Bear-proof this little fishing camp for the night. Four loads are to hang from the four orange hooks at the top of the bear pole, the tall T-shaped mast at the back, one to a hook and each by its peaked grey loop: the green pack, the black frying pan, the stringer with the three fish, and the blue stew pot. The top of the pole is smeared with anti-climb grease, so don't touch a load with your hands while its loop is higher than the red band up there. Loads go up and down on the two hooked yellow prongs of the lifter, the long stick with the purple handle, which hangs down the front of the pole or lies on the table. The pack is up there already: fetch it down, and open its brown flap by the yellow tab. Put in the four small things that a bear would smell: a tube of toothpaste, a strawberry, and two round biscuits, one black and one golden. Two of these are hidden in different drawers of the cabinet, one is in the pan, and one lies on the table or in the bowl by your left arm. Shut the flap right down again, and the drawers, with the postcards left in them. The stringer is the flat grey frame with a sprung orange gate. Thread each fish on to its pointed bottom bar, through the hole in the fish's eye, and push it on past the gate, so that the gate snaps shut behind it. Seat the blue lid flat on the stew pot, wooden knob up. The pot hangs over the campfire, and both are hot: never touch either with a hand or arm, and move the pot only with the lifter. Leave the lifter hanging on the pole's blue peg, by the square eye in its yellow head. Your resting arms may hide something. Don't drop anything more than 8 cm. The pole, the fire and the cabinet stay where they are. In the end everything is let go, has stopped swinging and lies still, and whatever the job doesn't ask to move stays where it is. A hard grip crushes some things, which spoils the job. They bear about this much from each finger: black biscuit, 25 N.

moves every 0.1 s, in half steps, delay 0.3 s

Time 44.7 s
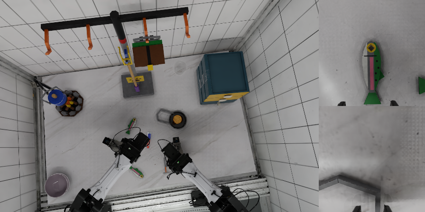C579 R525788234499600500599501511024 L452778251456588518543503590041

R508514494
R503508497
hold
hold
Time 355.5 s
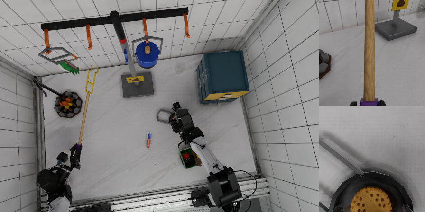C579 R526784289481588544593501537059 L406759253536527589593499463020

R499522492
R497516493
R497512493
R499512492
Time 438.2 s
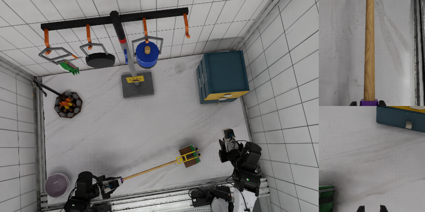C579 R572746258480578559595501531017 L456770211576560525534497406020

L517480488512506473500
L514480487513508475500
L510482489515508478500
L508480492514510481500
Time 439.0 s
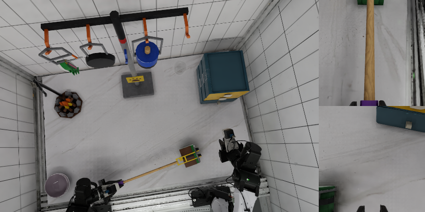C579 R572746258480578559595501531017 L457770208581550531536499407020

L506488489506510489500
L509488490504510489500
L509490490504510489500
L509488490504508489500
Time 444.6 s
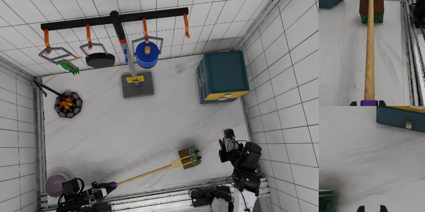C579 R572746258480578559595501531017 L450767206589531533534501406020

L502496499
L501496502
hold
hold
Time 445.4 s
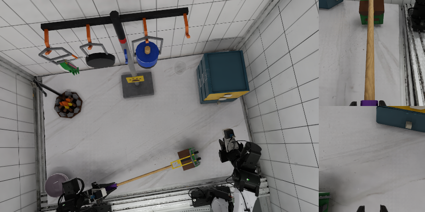C579 R572746258480578559595501531017 L450766205590530532534498406020

L500500500502500499490
L497498499
L497496499501500497490
L496494500502500495490
L495492498501500493490
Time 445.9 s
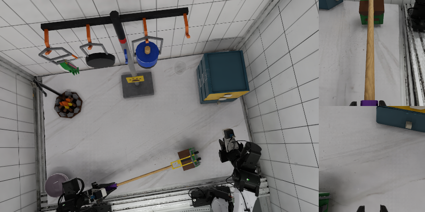C579 R572746258480578559595501531017 L450766205590530532534499406020

L493490494501500493490
L495490493503500492490
L496490491501500493490
L500492489501500493490
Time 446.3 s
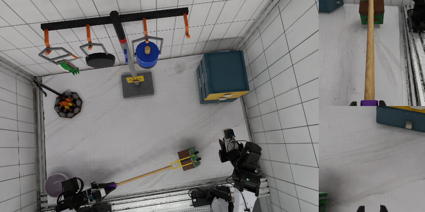C579 R572746258480578559595501531017 L450765206590528532534500406020

L500492489499500494490
L502496488496500495490
L502498488494500496490
L502498490492500497490
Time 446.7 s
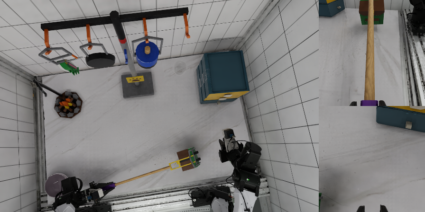C579 R572746258480578559595501531017 L449764206591524533533502406020

L502500490492498497490
L501500493492498497490
L501500493493498499490
L502500495495500498490
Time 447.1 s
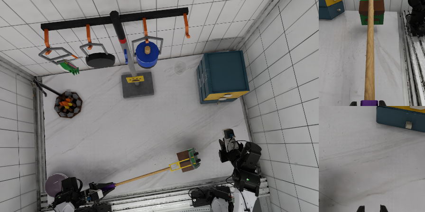C579 R572746258480578559595501531017 L449764206592523533533503406020

L502502495
L501502497
hold
hold
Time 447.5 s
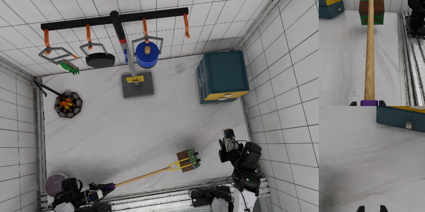C579 R572746258480578559595501531017 L449763205592523533534500406020

hold
L501500502
L501500502500498500490
L501496506
L501494508501496502490
L502490510498494501490
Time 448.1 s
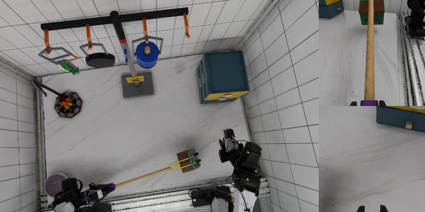C579 R572746258480578559595501531017 L449763205592523533534499406020

L505488511498492501490
L506488515496492500490
L505488517495490498490
L503486523495490498490
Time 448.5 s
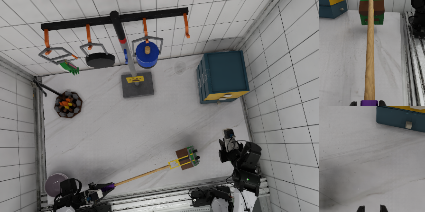C579 R572746258480578559595501531017 L449762206590524535536501407020

L500486526495488498490
L502484530496488502490
L501484532497486503490
L501482537501484506490
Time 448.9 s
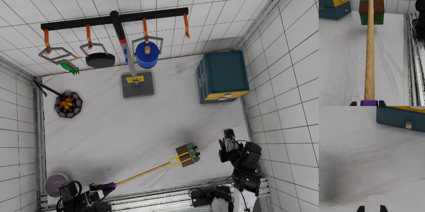C579 R572746258480578559595501531017 L450760207589524539540501408020

L497480543501480508490
L499476548504476509490
L500470555507474510490
L504462559510470509490
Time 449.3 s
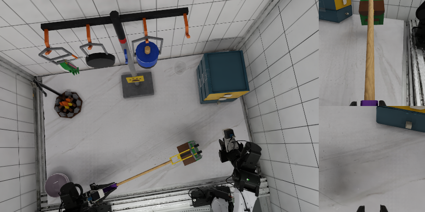C579 R572746258480578559595501531017 L452757207589522540541496409020

L505452567512466508490
L507440573518460507490
L510428579522456506490
L512410584529452503490
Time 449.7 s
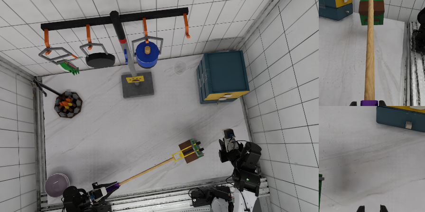C579 R572746258480578559595501531017 L456754208588525540543491410020

L515390590536448498490
L519372594543446493490
L505376592545450489490
L489384585546454487490
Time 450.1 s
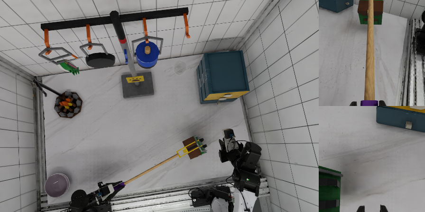C579 R572746258480578559595501531017 L462754209586532540547486413020

L493370586549452483490
L496370578551460482490
L498370571550466481490
L488374568550468479490
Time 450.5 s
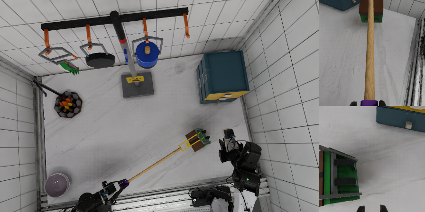C579 R572746258480578559595501531017 L466753212581536546554487417020

L487376562550470479490
L488376559550472479490
L488376559550472479490
L488382558548474479490
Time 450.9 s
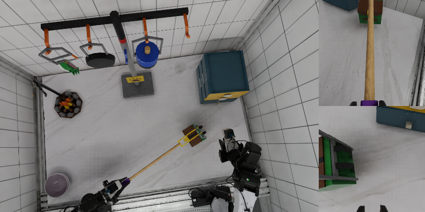C579 R572746258480578559595501531017 L467752214579537549557488418020

L490398548542478482490
L491420539535482485490
L493440529528484488490
L494452522524488490490
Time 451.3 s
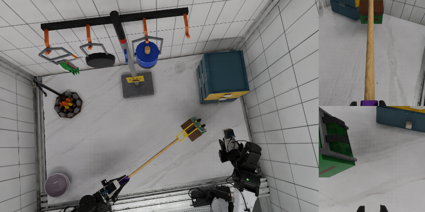C579 R572746258480578559595501531017 L466746217577532556561492421020

L498458516520492491490
L500466511517496493490
L502476506511500495490
L503486501507502497490
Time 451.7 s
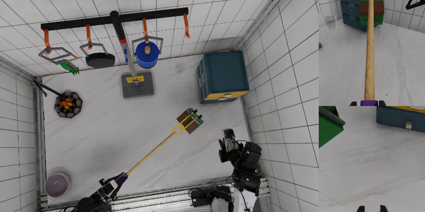C579 R572746258480578559595501531017 L465741221574525563566497425020

L504496498
hold
L501506497
L501508497
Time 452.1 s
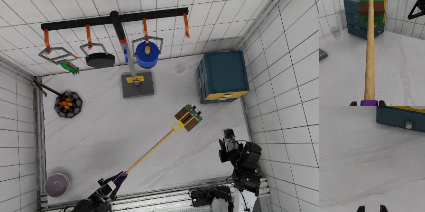C579 R572746258480578559595501531017 L465737222573519566567500426020

L501510497
L501510497
L501510497
L499510498
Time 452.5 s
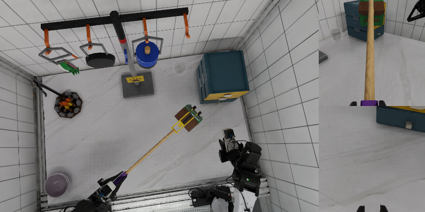C579 R572746258480578559595501531017 L465736222573517566567500425020

L499510498
L500508500
L499508498
L498508501
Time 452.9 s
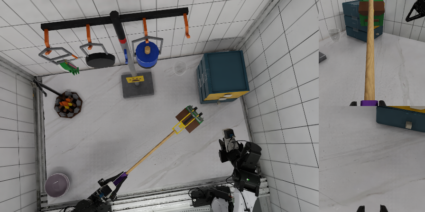C579 R572746258480578559595501531017 L466736222574517565566500425020

L519488505499494498490
L540468507502490495490
L559440512509486490490
L560410524514478483490
L559378531522468475490
L558358534528462468490
L557340532532458462490
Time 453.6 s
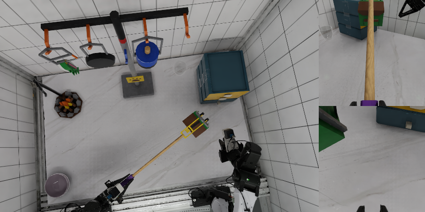C579 R572746258480578559595501531017 L474738219576522562563501422020

L558334529533456460490
L556336524529454461490
L552342519527450462490
L539350516525446467490
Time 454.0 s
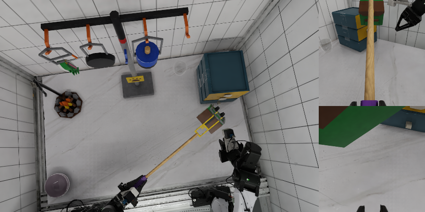C579 R572746258480578559595501531017 L489728219572514568568506427020

L529360512520444472490
L513374510517442478490
L503388507512442482490
L493410509506444489490
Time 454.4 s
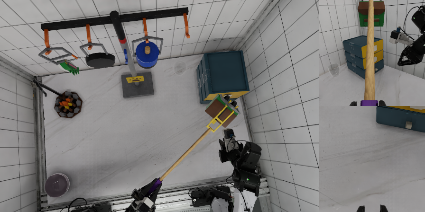C579 R572746258480578559595501531017 L503709219562496578578507438020

L490428513501446493490
L492450521499454498490
L496466526497460503490
L505482537497468508490
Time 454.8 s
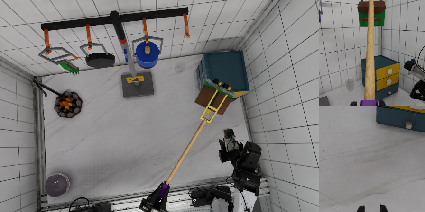C579 R572746258480578559595501531017 L507692219541485590591502459020

L514490544498476510490
L523496549499482509490
L526502550499486509490
L528504545499492509490
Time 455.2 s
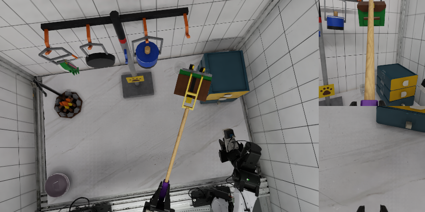C579 R572746258480578559595501531017 L507684222522483596597498477020

L523506529498496510490
L524504525499498509490
L527506521498500510490
L530510524498500512490
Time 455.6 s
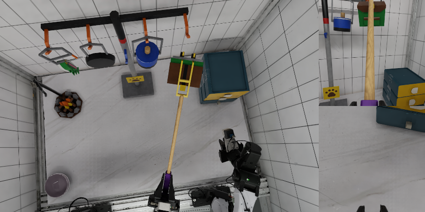C579 R572746258480578559595501531017 L509683229514483598599497485020

L530514524498500512490
L528514520499500513490
L528514520498500512490
L528512520498500512490
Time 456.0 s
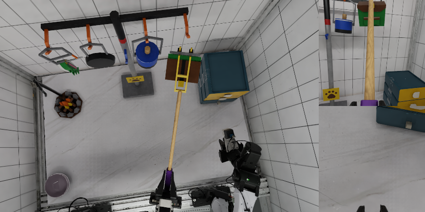C579 R572746258480578559595501531017 L510682232511482598599495488020

L525508518498500512490
L522510515498502512490
L520510511498502512490
L519512509498502512490
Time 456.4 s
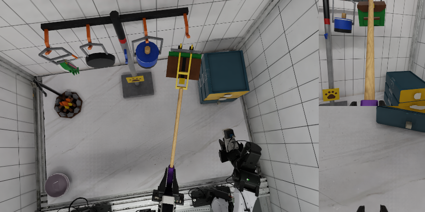C579 R572746258480578559595501531017 L511682234510482598599495489020

L519512509498502512490
L519512509498502512490
L518514507498502512490
L516512506498504512490
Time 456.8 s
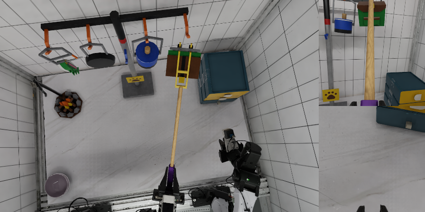C579 R572746258480578559595501531017 L511682234509482598599495489020

L512508503499504509490
L509504501500504504490
L506498498
L502496499
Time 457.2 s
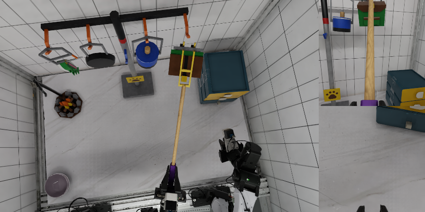C579 R572746258480578559595501531017 L513683235510484598599499490020

hold
hold
hold
hold
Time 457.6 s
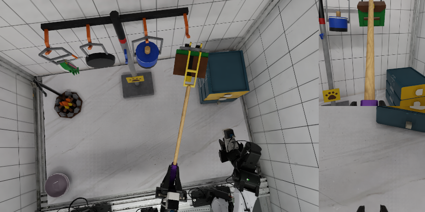C579 R572746258480578559595501531017 L514684236512484598599501488020

L500498504
L502498510501496497490
L509498520
L513500529501492497490
L517502540501490497490
L519502544501490497490
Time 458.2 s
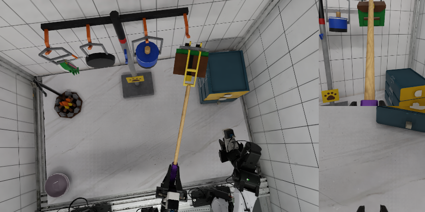C579 R572746258480578559595501531017 L514683236511484598599500489020

L512502532501492497490
L508502529501494497490
L506502524501494497490
L507500525501494497490
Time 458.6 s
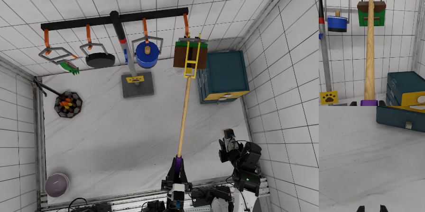C579 R572746258480578559595501531017 L518684243507483598600499493020

L504502520
L504504515
L504504515500496500490
L505504517
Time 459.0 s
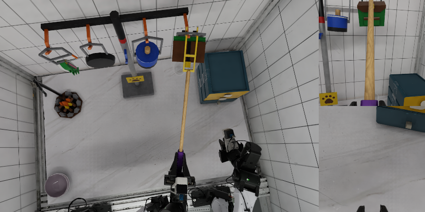C579 R572746258480578559595501531017 L519684247504483598600498496020

L504508515
L504510514499496503490
L503510512
L504508509
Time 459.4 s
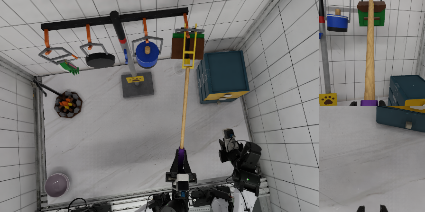C579 R572746258480578559595501531017 L520684249502483598600497497020

L501506506
L500504504
L499504503
L501504502
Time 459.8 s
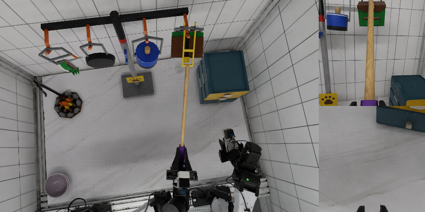C579 R572746258480578559595501531017 L521685251501483599600497498020

L501504502
L501504502
L501504502
hold
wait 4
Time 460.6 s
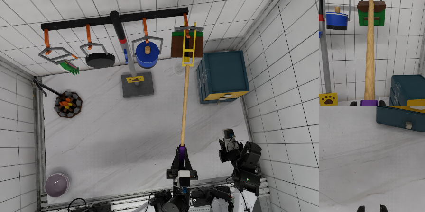C579 R572746258480578559595501531017 L521686251501483599600498499020

L497502499
L496502500
L495506498499500503490
L492508497
L487512495498500505490
L484516494499500507490
L482514493498500505490
L479506492498500505490
L480500489
L479498487498500505490
L482498488
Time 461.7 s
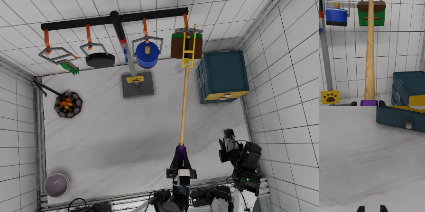C579 R572746258480578559595501531017 L520689251501484599600500499020

L482498488
L484498489
L484498489
L485498491
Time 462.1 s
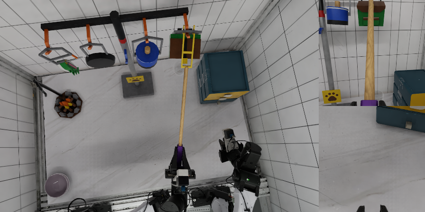C579 R572746258480578559595501531017 L519690251501484599600501499020

L487498490
L490496491
L492494492
L494496496
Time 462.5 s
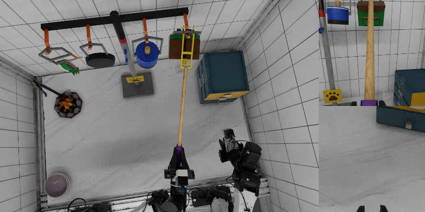C579 R572746258480578559595501531017 L519690251501485599600502499020

L495496498
L497498499
hold
hold
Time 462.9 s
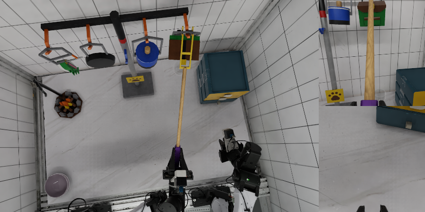C579 R572746258480578559595501531017 L517690250501485599600503499020

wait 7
L497500499
L495502498500500500490
L494508496499500503490
L491512495
L491518495498500505490
L493522494497500508490
L494522496497500508490
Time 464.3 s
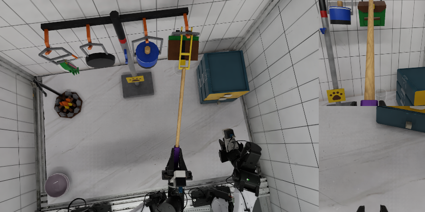C579 R572746258480578559595501531017 L516690250501485599600504499020

L497526497497500508490
L497528497496500511490
L501526497495500509490
L502524499495500509490
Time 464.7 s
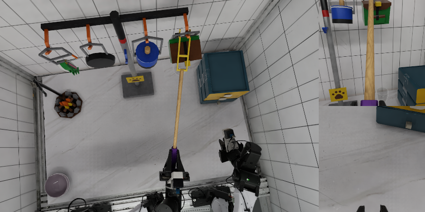C579 R572746258480578559595501531017 L514691249502485599600505499020

L504524498495500509490
L504524500496500511490
L504524500495500509490
L507522501497500508490
